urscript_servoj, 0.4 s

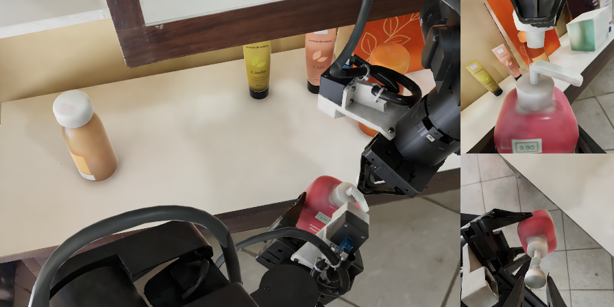R joints -13 68 65 -81 -22 -49, 200 -158 187, 19 34 -92, 63 -76 -16, 20. L joints -67 102 12 79 -29 19, 214 -113 95, 78 -60 -16, -61 -69 -40, 68. Camera -114 33 759, 56 -7 -82, -22 -97 -7
servoj([-0.2215, 1.1798, 1.1342, -1.4169, -0.3834, -0.8487]) # right
rq_move(199) # right
servoj([-1.1738, 1.7829, 0.2103, 1.3772, -0.5065, 0.3269]) # left
rq_move(66) # left

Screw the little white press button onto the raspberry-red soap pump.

servoj([-0.2305, 1.1779, 1.1165, -1.4009, -0.4077, -0.8269]) # right
rq_move(255) # right
rq_move(178) # left
